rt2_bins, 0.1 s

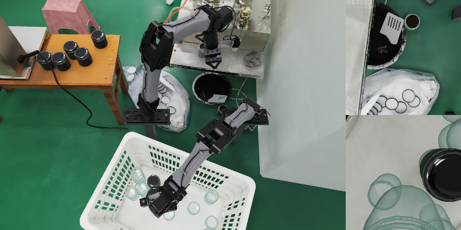R -363 153 202, -5 24 -97, 98 21 0, 60. L 217 -76 481, -1 -26 -97, -100 0 1, 91. Camera -492 109 1302, 46 0 -89, 0 -100 0

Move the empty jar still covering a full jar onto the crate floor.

0 115 112 117 127 127 153 103 128 128 128 128 128 128 0
